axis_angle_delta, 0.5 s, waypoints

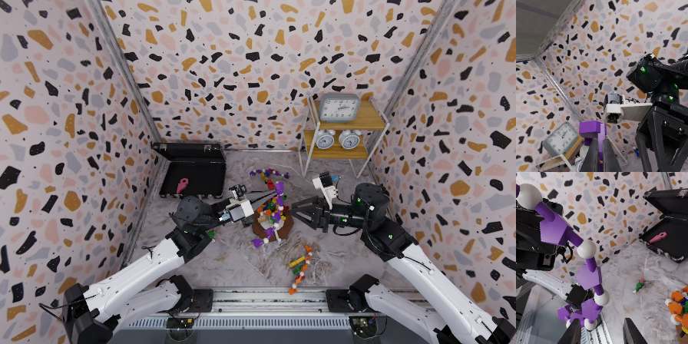R 172 -56 349, 23 96 -17, 80 -28 -53, 32. L 163 18 443, 21 -91 34, -73 -38 -57, 6. Camera -129 62 879, 64 -2 -77, 0 -100 2

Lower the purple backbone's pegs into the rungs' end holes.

right position: 0.8 1.5 0.3; rotation: 0.36 -0.72 -0.59 2.0; gripper: 3.3
left position: 0.2 0.1 0.1; rotation: -0.67 0.41 0.61 0.8; gripper: 0.0
